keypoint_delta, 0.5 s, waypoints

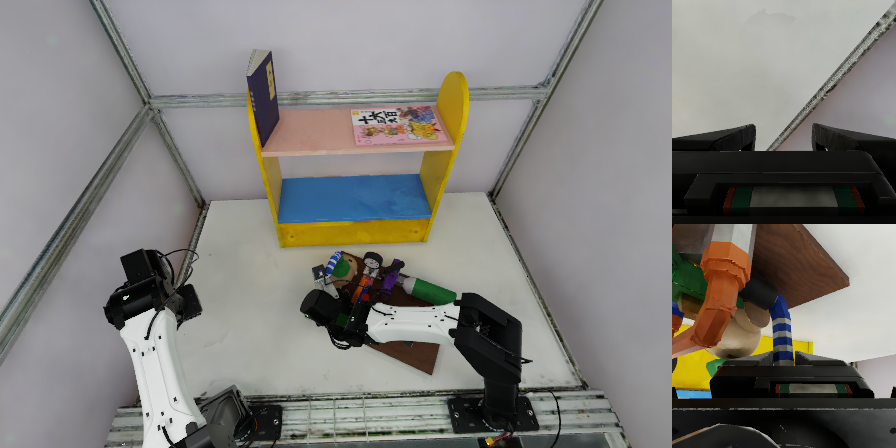R -42 777 402, -25 61 75, -93 5 -35, 21. L -364 660 303, -24 91 35, -86 -3 -51, 42. Camera 877, -1 76 65, 100 2 0

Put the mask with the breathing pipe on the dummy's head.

R512492521484527471509522480 L500500500496500498503500502
